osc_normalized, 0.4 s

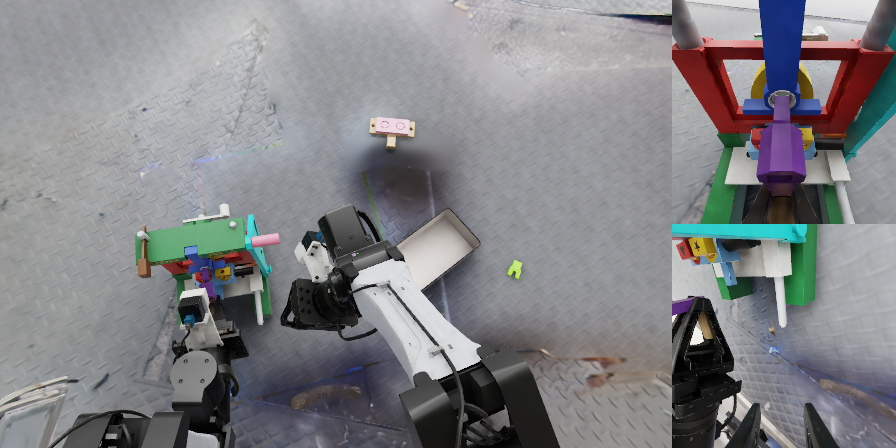R 297 -37 149, 2 61 -79, -17 -77 -61, 33. L 365 86 124, 91 -11 -40, -12 -99 0, 14. Camera 165 -64 875, 34 -10 -93, -29 -96 0

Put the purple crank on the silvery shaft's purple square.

[0.000, 0.000, 0.000, 0.000, 0.000, 0.000, 0.32, 0.026, -0.001, 0.000, 0.000, 0.000, 0.000, 1.00]
